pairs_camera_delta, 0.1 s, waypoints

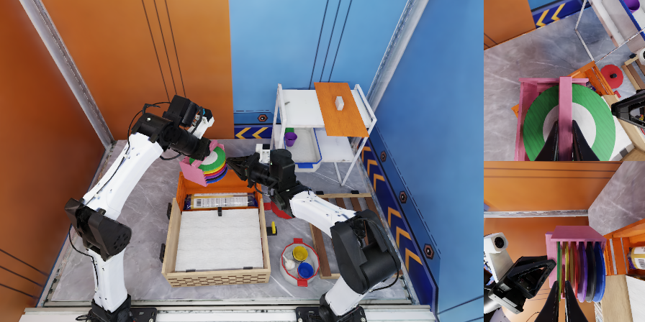R -35 2 819, -85 -33 42, 8 70 71, 7. L -116 -28 820, 35 20 92, 87 30 -39, 14. Camera 891, -1 -65 -76

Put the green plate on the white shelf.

R: position x=+1 y=-4 z=-3 rotation rx=-1.1 ry=+0.0 rz=+0.2 grip=+1 | L: position x=+0 y=+0 z=+0 rotation rx=+0.1 ry=+0.4 rz=-0.1 grip=-14
